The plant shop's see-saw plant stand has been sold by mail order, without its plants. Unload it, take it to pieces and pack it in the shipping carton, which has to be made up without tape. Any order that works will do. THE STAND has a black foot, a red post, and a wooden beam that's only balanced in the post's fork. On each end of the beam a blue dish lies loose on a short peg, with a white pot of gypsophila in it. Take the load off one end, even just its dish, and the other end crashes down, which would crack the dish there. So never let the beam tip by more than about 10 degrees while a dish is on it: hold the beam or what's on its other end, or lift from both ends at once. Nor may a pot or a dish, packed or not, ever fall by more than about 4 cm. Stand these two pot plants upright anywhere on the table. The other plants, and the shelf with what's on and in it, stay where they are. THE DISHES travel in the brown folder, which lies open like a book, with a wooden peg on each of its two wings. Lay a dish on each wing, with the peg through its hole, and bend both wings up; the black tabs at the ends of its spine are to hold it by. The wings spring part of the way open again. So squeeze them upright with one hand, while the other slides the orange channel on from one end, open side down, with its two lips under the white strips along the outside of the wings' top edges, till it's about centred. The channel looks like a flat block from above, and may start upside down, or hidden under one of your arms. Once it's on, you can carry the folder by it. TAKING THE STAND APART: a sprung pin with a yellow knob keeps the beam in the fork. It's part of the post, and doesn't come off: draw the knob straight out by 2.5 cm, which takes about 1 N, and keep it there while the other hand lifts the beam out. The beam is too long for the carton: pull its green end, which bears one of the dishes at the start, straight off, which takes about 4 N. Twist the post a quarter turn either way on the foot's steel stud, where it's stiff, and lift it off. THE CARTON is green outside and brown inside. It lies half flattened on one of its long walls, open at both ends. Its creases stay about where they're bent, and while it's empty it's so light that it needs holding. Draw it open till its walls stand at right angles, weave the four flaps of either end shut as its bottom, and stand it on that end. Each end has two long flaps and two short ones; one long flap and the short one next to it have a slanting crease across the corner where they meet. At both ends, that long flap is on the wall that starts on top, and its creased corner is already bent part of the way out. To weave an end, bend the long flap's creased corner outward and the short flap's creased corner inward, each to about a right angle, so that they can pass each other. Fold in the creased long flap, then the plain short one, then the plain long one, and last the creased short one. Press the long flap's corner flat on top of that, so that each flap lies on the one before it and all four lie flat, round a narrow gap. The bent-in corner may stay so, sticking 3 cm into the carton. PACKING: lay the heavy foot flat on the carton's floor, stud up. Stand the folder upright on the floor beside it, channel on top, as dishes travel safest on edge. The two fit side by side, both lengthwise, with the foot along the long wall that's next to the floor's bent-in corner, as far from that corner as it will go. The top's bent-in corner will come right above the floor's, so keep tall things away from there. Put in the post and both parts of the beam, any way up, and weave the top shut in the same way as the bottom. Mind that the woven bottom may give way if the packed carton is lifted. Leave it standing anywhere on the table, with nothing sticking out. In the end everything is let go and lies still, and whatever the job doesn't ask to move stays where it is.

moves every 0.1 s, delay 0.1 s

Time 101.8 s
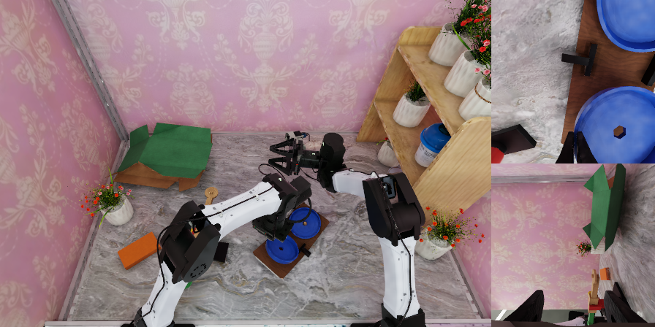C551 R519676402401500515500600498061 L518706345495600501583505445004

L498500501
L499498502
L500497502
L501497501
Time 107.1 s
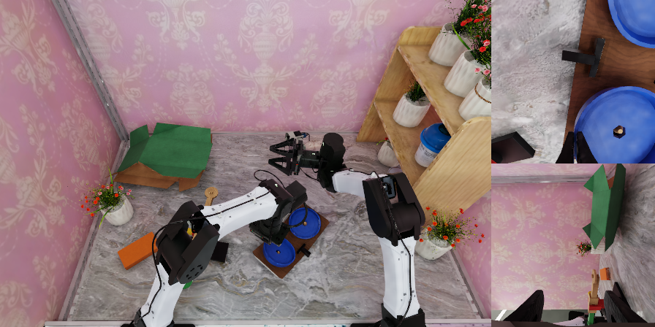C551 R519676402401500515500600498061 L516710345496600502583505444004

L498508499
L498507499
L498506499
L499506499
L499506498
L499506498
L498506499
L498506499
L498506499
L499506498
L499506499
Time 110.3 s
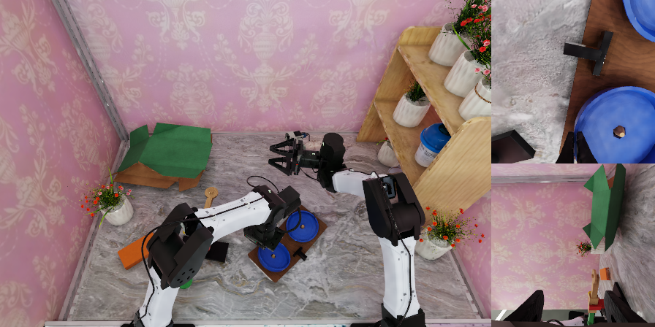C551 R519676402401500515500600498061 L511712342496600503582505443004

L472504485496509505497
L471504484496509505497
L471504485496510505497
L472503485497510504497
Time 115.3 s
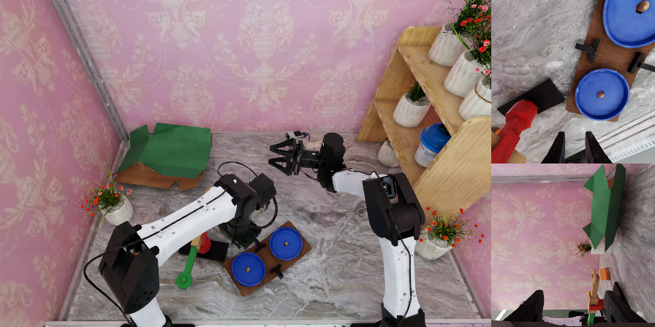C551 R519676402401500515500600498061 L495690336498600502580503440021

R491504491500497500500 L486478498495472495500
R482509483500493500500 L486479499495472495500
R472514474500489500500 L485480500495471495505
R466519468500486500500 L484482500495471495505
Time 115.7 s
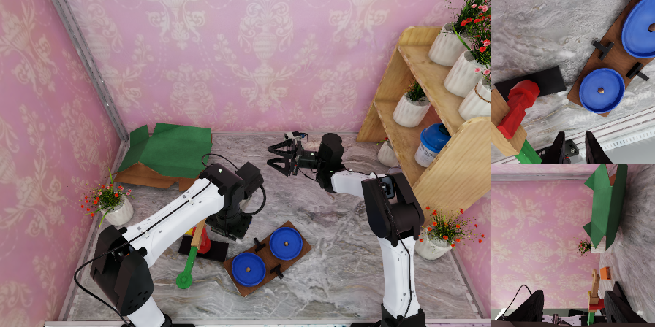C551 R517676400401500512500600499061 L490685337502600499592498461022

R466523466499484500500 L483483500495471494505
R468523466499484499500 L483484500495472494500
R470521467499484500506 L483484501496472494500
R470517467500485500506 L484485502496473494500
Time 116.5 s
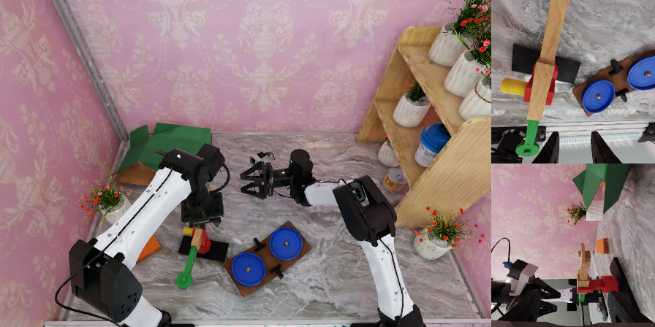C551 R494689380402500480501600497068 L476677341515599498597486520033

R470514468501484501500 L483495502494473494500
R470515468501484501500 L483498502494473494500
R481510477500489500500 L483500501493473495505
R491505487500493500500 L484502500492474495505
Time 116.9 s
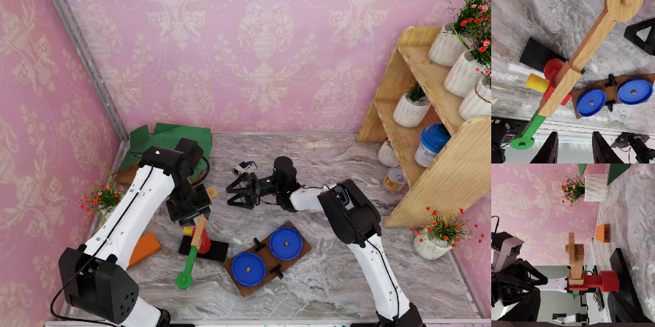C551 R485693371405500468501600498068 L470675344520598499588482544035

R499501495500497500500 L485504500490474495505
L485506500488474496500
R502501500 L487509499487474496500
R502501500 L488512499486474496500
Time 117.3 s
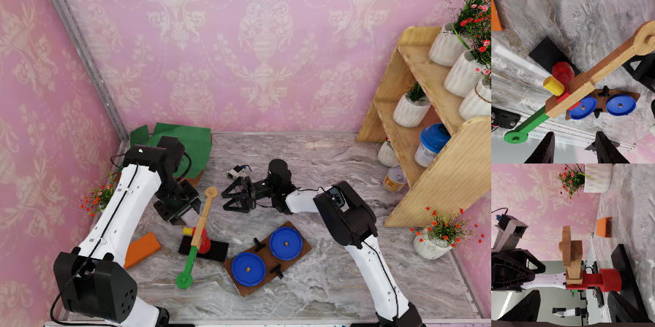C551 R483693369407500464500600498068 L463675346525597500570482569041

R502501500 L489515500485474496500
R502501500 L490517499485474496500
R501501501 L492518499485475497500
R501501501 L495517499487477497500
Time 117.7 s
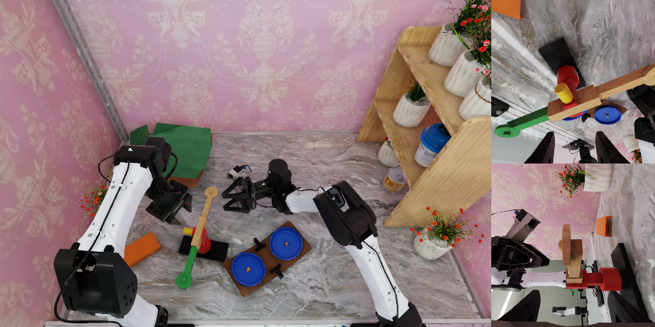C551 R483693368407500463500600498068 L458678346528596497550488586041

L497516500488480497500
L499513500491487498500
L500513500492488498500
L500514500492488498500
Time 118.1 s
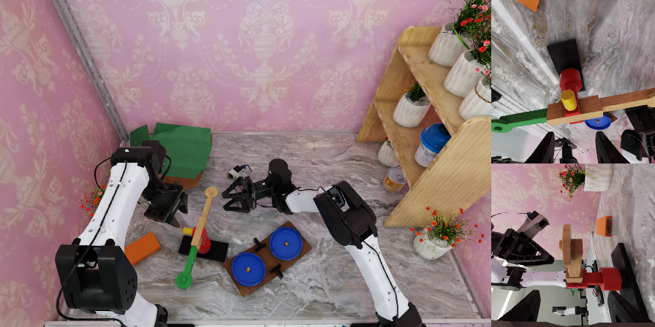C551 R483693368407500463500600498068 L456680347530595495537493593041

L499515499491486498500
L498516500491485498500
L500513500493489498500
L501511500494493498500
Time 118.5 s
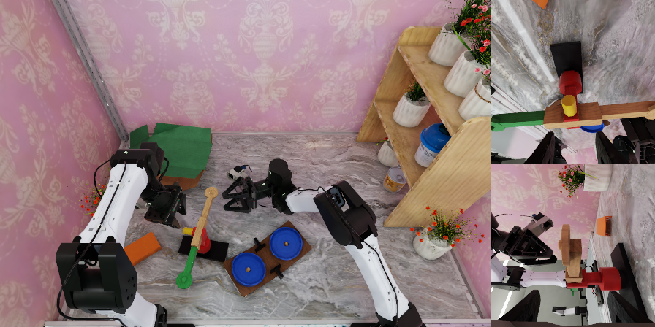C551 R483693369407500463501600498068 L455682347531595495525497597041

L502508499495496498500
L502508499495497499500
L502508498495498499500
L502508498496498499500
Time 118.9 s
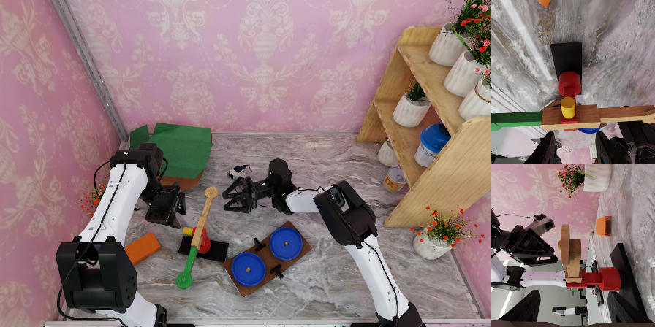C551 R483693369407500463501600498068 L455683347532595495523498597041

L502507498496499499500
L502507498496499499500
L502507497496499499500
L502507497495499499500
L502507497496499499500
L502507497495499499500
L502507497495499499500
L502507497496499499500
L502507497496499499500
L502507497495499499500
L502507497495499499500
L502507497495499499500
L502507497495499499500
L502507497495499499500
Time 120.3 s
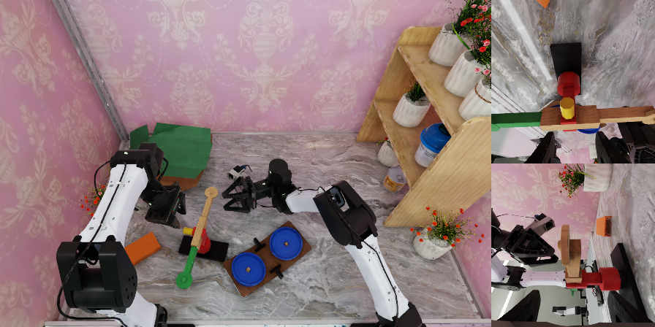C551 R483693369407500463501600498068 L455683347532595495522498597041

L502506497496499499500
L502503497497499499500
L501501497
L501501497
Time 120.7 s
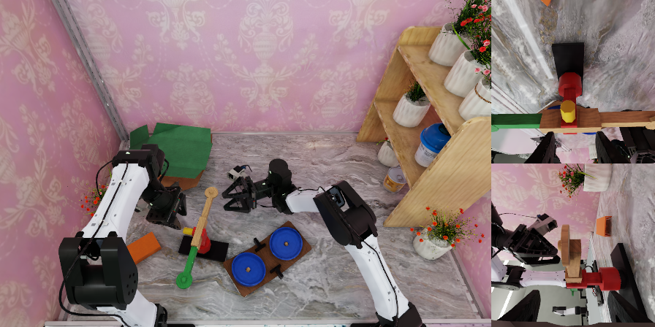C551 R483693369407500463501600498068 L456684347533594493522500598041

L501501498
R493498498500498500500 L502508496
R486495495500497500500 L504515494499498500500
R481496493500496500500 L506520494
R479499491498497499500 L506519497502497500500
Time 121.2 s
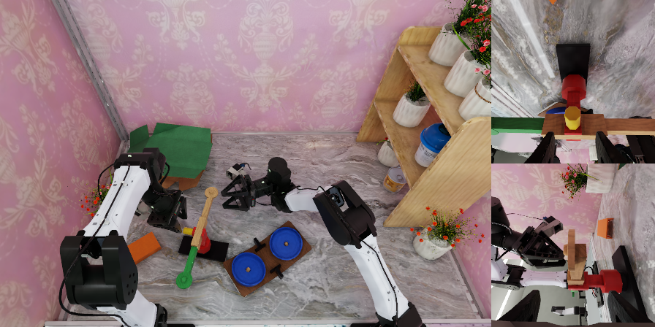C551 R481691370407499462499600501068 L456689345533594489520505598041

R477503489497497498500 L507513501505498500500
R478506490497499497500 L507508503506498500500
R485506494497500497500 L505502504506499500500
R487506496498501498500 L505501504505499499500
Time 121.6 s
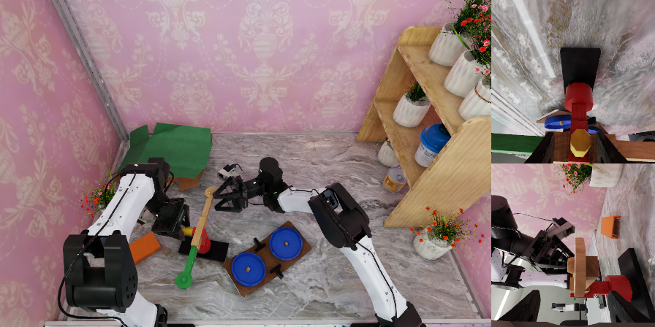C551 R475691366409499458500600500068 L457695344533594490518505598041

R487506498 L504502503504500499500
R487505498 L505502502503500499500
R488505497 L504501501503501500500
R488506497 L504499501503501500500
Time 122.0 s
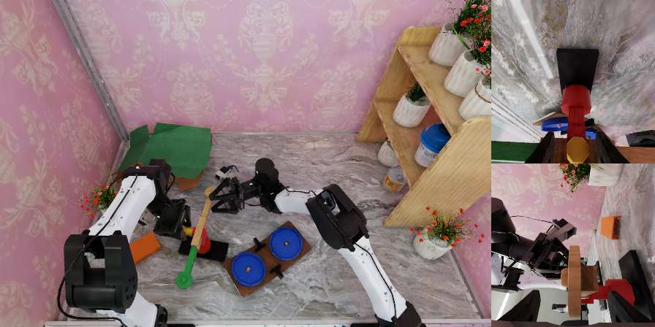C551 R473692365409500458500600499068 L458696344533594491517503598041

R489507498 L503498501
R488509498 L502497501
R490509498 L502497500
R491506498 L502497500
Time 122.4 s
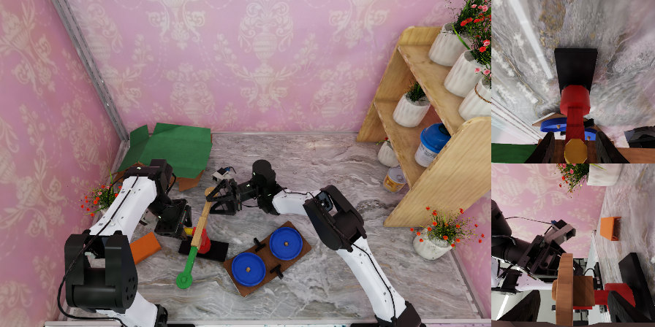C551 R471693365409500458500600499068 L458696344533594491517503598041

R493504499 L502497500
R495502500 L502497500
R495502500 L502497500
R495503499 L502497500
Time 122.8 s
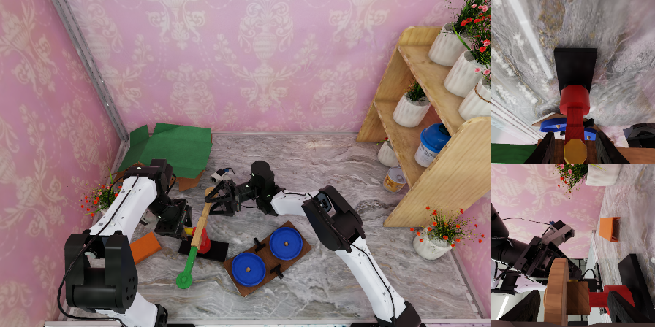C551 R471693365409500458500600499068 L458696345533594491518503598041

R495503499 L501497500
R495503499
R495503499
R495503499
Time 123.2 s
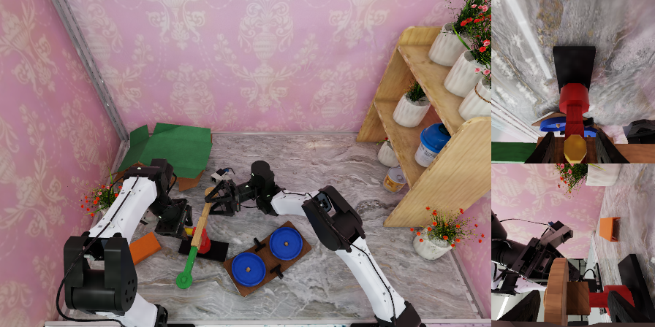C551 R470693365409500458500600499068 L459696345533594492518502598041

R496503499
R497502499
hold
hold
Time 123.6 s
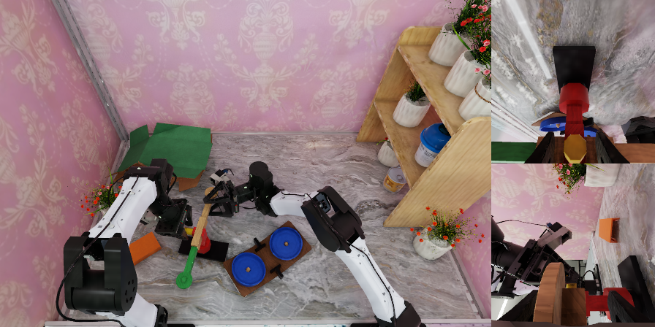C551 R469694364409500459501600498068 L459696345533594493518501598041

hold
hold
R500501500500500500460 L500500500500500500468
R500500500500500500460 L500500500500500500468
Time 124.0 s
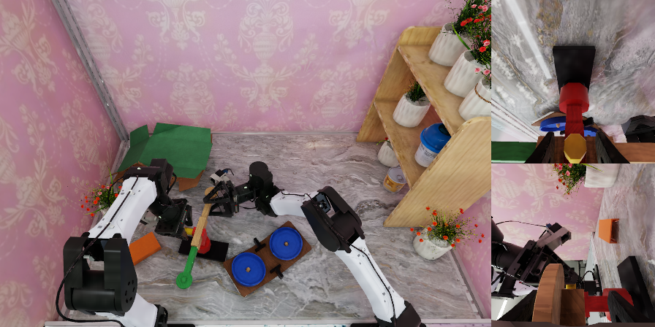C551 R469694364409500459501600499059 L459695345533594493518501598034

R500500500500500500462 L500500500500500500483
R501500500500500500482 L500500500500500500492
R501500500500500500491 L500500500500500500492
R501500500500500500494 L500500500500500500492
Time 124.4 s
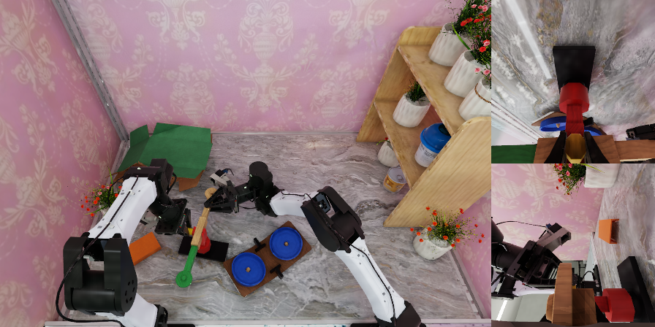C551 R469694364409500459501600499018 L459695345533594493518501598018

R501500500500500500494
R501500500500500500494
R501500500500500500504
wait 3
L494501501
L489501502
L485501503
L484501503500500501490
L485501503
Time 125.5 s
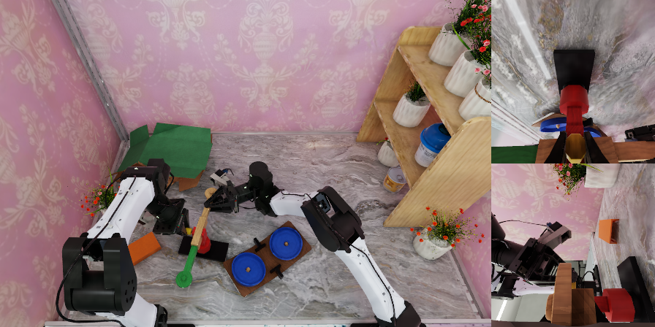C551 R469694364409500459501600499018 L457695345533594493517501599018

L490501503
L489501503
L488501504
L486501504
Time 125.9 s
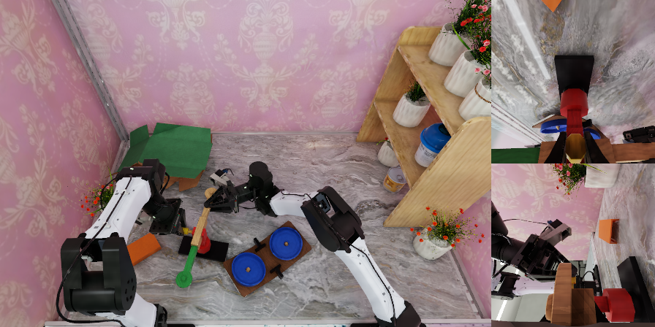C551 R469694364409500459501600499018 L455695345533594494517500599017

L486501505
L489501504
L491501504
L493501503
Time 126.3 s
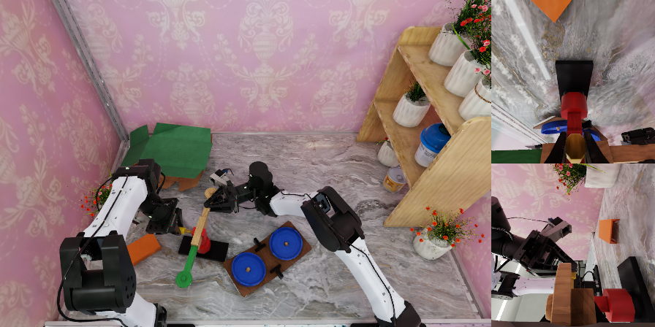C551 R469694364409500459501600499018 L453695345534594494517500599017

L493501503
L493501503
L493501503
L493501503
L495501503
L497501502
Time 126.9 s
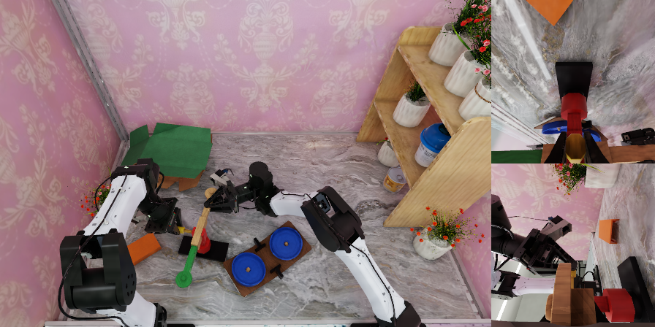C551 R469694364409500460501600499018 L452696346534594493518501598017

L498500502
L498500501
L498500501
L498501501
L498501501
L498501501
L498501501
L498501501
L498501501
L498501501
L498501501
L498501501
L498501501
L498500501
L498500501
L498501501
R500492500502500502500
R499484500503500504500
R499476501504500505500
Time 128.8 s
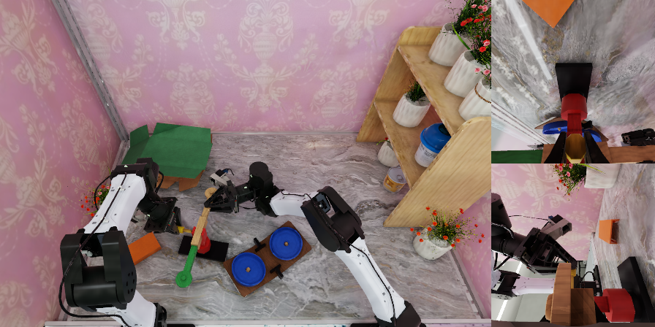C551 R469694364408500460500600499018 L451695346534594493518501598018

R499467501504500506500
R499462501504500505500
R499458501504500505500
R500452501504500505500
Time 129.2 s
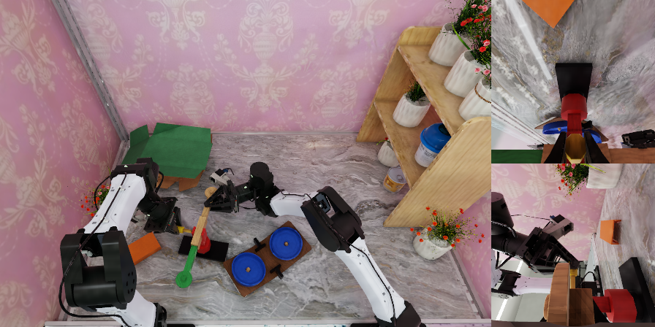C551 R469693364408499460499600499017 L451695346534594493518501598018

R500445501504500505500
R500442500504500505500
R500442500504500504500
R502443500503500503500
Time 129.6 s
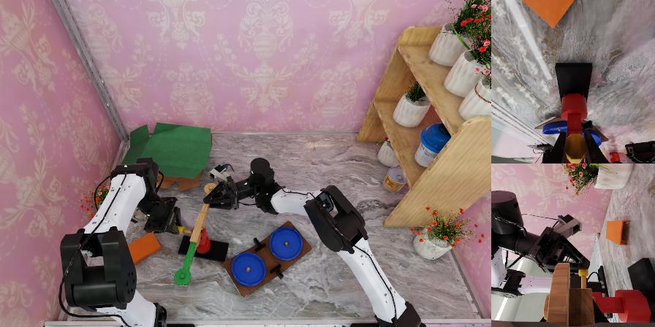C551 R469687364408499460499600500017 L451695346534594493518501598018

R504445500502500502500
R506445499502500501500
R508445498502499501500
R506453498503499501500
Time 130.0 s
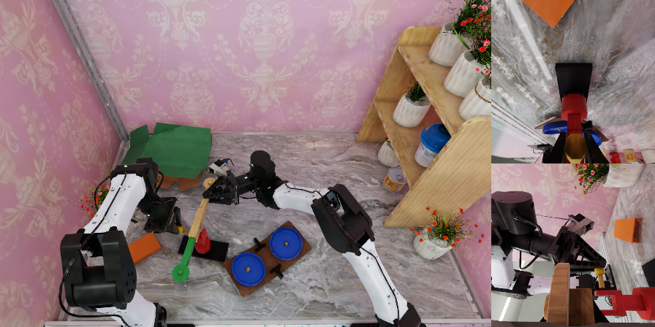C551 R470678364408500460501600498017 L451695346534594493518501598018

R505462500503500502500
R503470500503500503500
R503472501504500504500
R502471500504499504500
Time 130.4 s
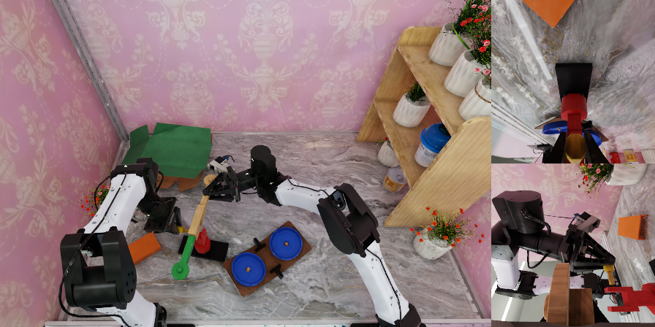C551 R470675364408501460502600497017 L451695346534594493518501598018

R502471501504499504500
R502471500504499504500
R502471500505500504500
R502470501505500504500
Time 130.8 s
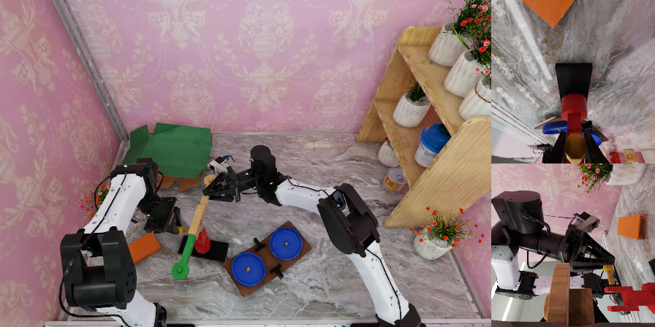C551 R470676364408501460503600496017 L451695346534594493518501598018

R502470501505500505500
R502469500505499505500
R502469500505499505500
R502469501505500505500
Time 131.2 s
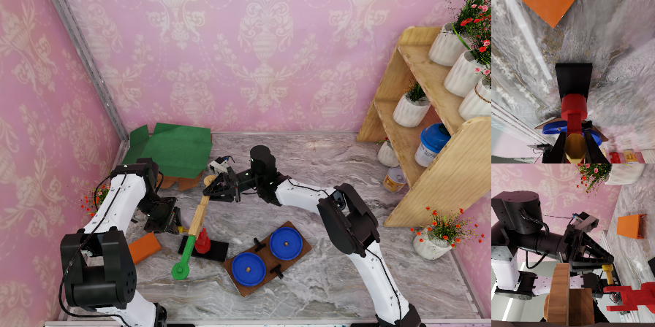C551 R470676364408502460503600496017 L451696346534594493518501598018

R502469501505500505500
R502469500505499505500
R502469501505499505500
R502469501505500505500
R502469500505500505500
R502469500505499505500
R502469501505500505500
R502469500505499505500
R502469501505500505500
R502469501505500505500
R502469501505499505500
R502469500505499505500
R516467506505504505500 L504500499
R530466511505509505500 L509500498
R532465512505510505500 L510500497
R535458517508512506500 L513499496
R535456518509513507500 L514499496
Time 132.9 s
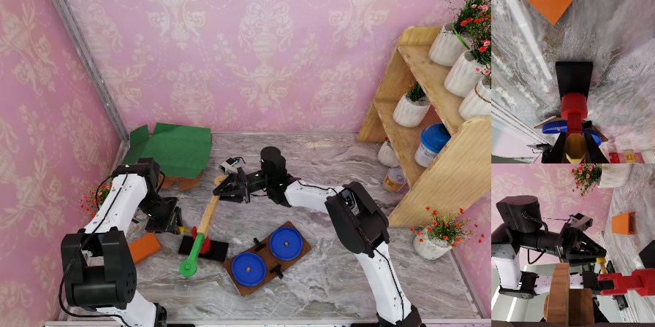C551 R480676367406503467505600494017 L453695346533594492518502598018

R529460512508511507500 L513500496
R531462514508512506500 L510500496500500498516
R534464516508513506500 L508500496500500498516
R529465513507511505500 L509498496500500496512
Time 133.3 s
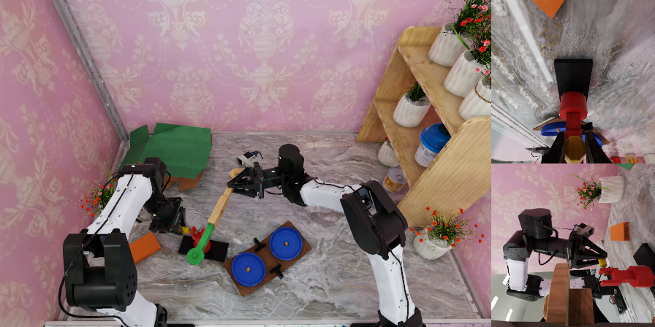C551 R490674370402503479504600495017 L453697347527596494518501598032

R533463516508512506500 L515495492499500492526
R534462517508513506500 L518494490498501490526
R529465513507511505500 L519493489497501489514
R532464515507515505500 L513483490497501489500
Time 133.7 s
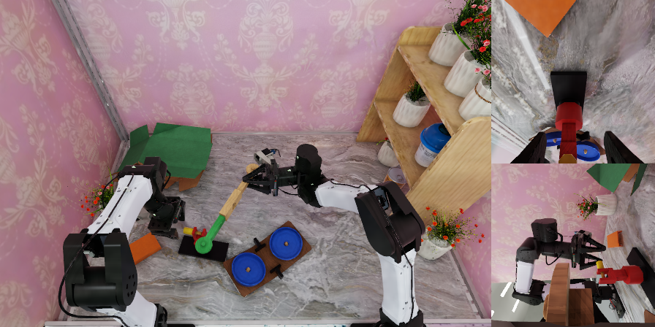C551 R501673375400503491503600495017 L451697348524597496517500599058

R534464516507519505500 L506473491497501489500
R527466512507516505500 L506472491497502489500
R526465515508518505500 L505468491498503488500
R524466516508520505500 L506467488497504488500
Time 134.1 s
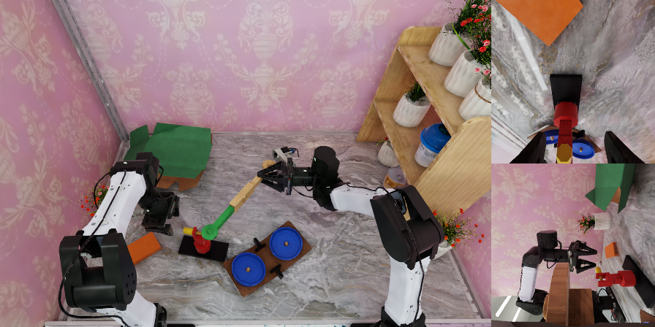C551 R510671378400503505503600495017 L447693350524597498514499599058

R525469515506521504500 L510466491502504487500
R525468517507523505500 L517467495509505486500
R524467518508524505500 L528472497515506484500
R523469517507525505500 L534472500522506484500
